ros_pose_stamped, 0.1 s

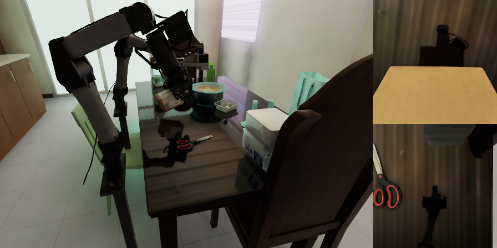R 268 -355 298, 45 -1 -89, -2 -100 0, 92. L 332 143 120, 20 9 -98, 19 -98 -5, 80. Camera 124 -916 501, 22 85 -47, 97 -26 0
right_pose: {position: {x: 0.2681, y: -0.3550, z: 0.2977}, orientation: {x: 0.973, y: -0.010, z: 0.231, w: 0.003}}
right_gripper: {position: 0.0920}
left_pose: {position: {x: 0.3322, y: 0.1428, z: 0.1203}, orientation: {x: -0.990, y: -0.092, z: -0.103, w: 0.037}}
left_gripper: {position: 0.0799}

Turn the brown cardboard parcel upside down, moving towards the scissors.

right_pose: {position: {x: 0.2680, y: -0.3549, z: 0.2978}, orientation: {x: 0.973, y: -0.010, z: 0.231, w: 0.003}}
left_pose: {position: {x: 0.3463, y: 0.1420, z: 0.1642}, orientation: {x: -0.968, y: -0.029, z: -0.247, w: 0.014}}
left_gripper: {position: 0.0687}
